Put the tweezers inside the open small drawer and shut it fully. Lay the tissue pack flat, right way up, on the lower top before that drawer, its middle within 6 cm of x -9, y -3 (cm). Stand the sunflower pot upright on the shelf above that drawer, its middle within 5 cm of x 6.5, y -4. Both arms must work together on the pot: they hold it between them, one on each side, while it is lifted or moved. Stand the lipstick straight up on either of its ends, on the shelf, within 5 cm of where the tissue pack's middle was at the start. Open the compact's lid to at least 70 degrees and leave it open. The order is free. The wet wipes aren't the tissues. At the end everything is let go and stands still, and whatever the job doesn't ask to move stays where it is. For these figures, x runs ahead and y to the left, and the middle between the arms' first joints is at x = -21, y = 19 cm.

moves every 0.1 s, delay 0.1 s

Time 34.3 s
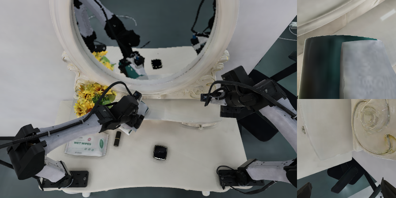C561 R578669343501590543504457590091 L484700342532581550583501445090

L502499500499501499490
L502499500499501499490
L502499500500500499490
L502498501500500499490
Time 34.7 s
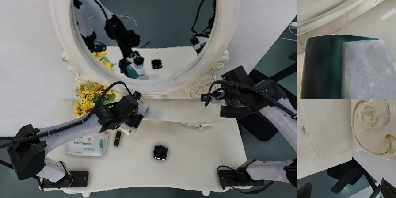C561 R578669343501590543504457590091 L484700342532581549583501445082

L501499501500500499490
L501498501500500499495
L501499501500500500495
L506493500500500499495
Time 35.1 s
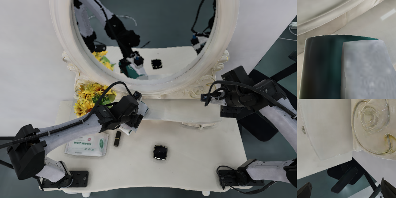C561 R578669343501590543504457590091 L484700342532581549583501445082

L510488498500500499505
L520482495501502499500
L527478493502505499500
L539480487502510500500
